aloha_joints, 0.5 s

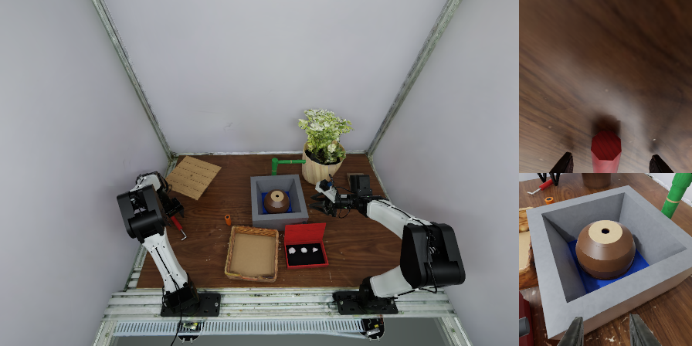R joints 1 87 49 -13 -54 -46, 337 -159 148, 33 82 -47, 93 -37 0, 40. L joints 25 125 91 -68 4 -17, 332 446 19, -16 -15 -98, 67 -75 1, 61. Camera -121 62 873, 65 0 -76, -1 -100 -1
[0.439, 2.187, 1.592, -1.181, 0.073, -0.299, 0.64, 0.024, 1.521, 0.848, -0.232, -0.946, -0.809, 0.42]

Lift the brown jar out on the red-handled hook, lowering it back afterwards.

[0.435, 2.182, 1.587, -1.167, 0.064, -0.291, 0.20, 0.024, 1.521, 0.848, -0.232, -0.946, -0.809, 0.43]
